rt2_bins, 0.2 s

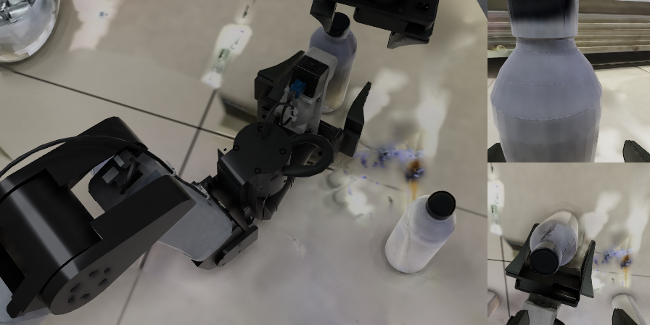R 403 -116 191, 10 5 -99, -24 -97 -8, 63. L 427 -102 64, 86 -51 -1, -51 -86 2, 87. Camera -4 -2 751, 42 1 -91, 1 -100 0

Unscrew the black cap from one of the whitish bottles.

0 128 128 128 128 128 128 83 128 128 128 128 128 128 15
